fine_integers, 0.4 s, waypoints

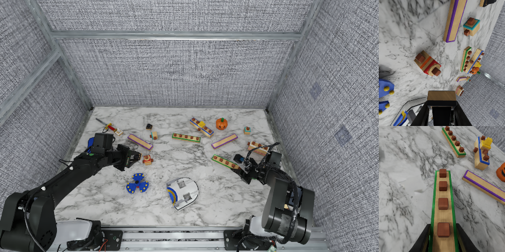R 292 -279 65, 55 63 -55, 82 -51 24, 31. L 316 178 116, 47 -54 -70, 71 -23 66, 30. Camera -128 -60 869, 64 -1 -77, 0 -100 1
29180,-27931,6491,-21554,-13778,-13176,3078,31617,17818,11571,19975,12401,1655,3041

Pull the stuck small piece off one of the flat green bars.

26665,-27758,3379,-20490,-10712,-13011,0,32148,23897,8755,20759,15531,288,0
